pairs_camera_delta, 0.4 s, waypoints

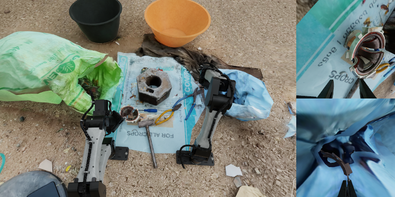R 461 -19 994, 76 48 44, -21 82 -53, 2. L -152 127 853, 32 13 94, 65 -75 -12, 40. Camera 894, 2 -50 -87

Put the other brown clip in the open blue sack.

R: position x=+7 y=+5 z=-3 rotation rx=-3.3 ry=+1.9 rz=-2.0 grip=-2 | L: position x=+4 y=-20 z=+2 rotation rx=+6.8 ry=-3.0 rz=-10.1
